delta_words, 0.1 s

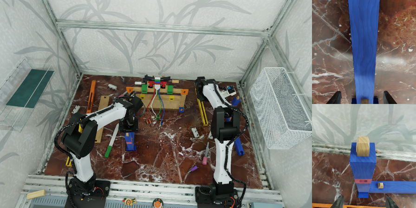R 394 832 585, 86 51 5, 6 0 -100, 49. L -137 918 451, 0 100 0, 100 0 3, 50. Camera 967, 0 82 57, 100 0 0

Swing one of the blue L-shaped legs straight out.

R right 0 tipaway 0 open 1 L right 2 down 20 away 5 tipaway 1 open 1
